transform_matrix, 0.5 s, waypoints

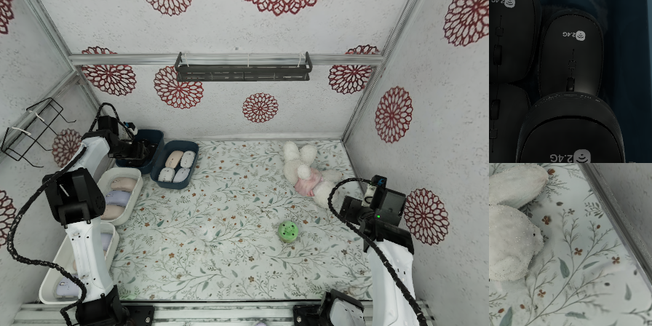R 269 -428 177, 64 -29 -71, -40 -92 1, 84. L 586 394 88, 51 -12 -85, -7 -99 10, 59. Camera -59 -62 796, 64 0 -77, -1 -100 0
right matrix: 0.651 -0.401 0.644 0.269 -0.280 -0.916 -0.288 -0.428 0.706 0.008 -0.708 0.177; gripper: 0.084
left matrix: 0.856 -0.070 0.512 0.586 -0.009 -0.993 -0.121 0.394 0.517 0.099 -0.850 0.088; gripper: 0.059

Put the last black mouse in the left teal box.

right matrix: 0.651 -0.402 0.644 0.269 -0.280 -0.916 -0.289 -0.428 0.706 0.008 -0.709 0.177; gripper: 0.085
left matrix: 0.846 -0.082 0.528 0.591 -0.021 -0.993 -0.120 0.391 0.533 0.091 -0.841 0.061; gripper: 0.045
